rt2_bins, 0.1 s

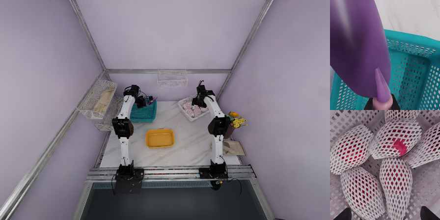R 528 -266 170, 39 -9 -92, -26 -97 -2, 81. L 515 228 194, 37 -34 -87, -93 -21 -31, 19. Camera -127 54 891, 64 -1 -77, -1 -100 0

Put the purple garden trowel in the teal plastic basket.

0 128 128 128 128 128 128 38 132 135 126 137 124 127 237
